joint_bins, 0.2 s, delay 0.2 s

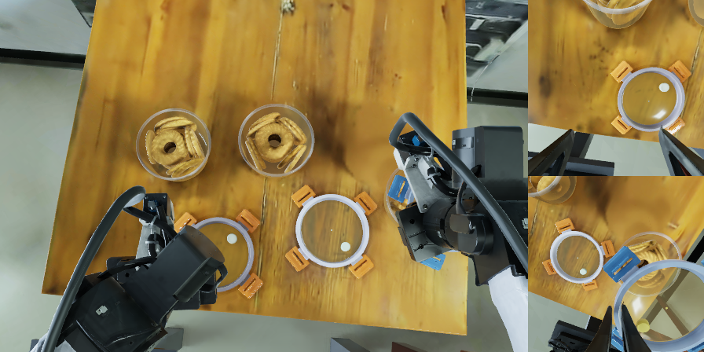R joints 4 78 63 -64 -4 -20, 259 -202 139, 19 8 -98, 42 -91 1, 8. L joints -40 62 41 -56 -13 -45, 175 133 89, 31 4 -95, 11 -99 -1, 92. Camera 155 2 782, 23 1 -97, 7 -100 1

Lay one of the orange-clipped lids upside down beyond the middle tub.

128 129 128 128 128 128 0 127 128 128 127 127 126 255
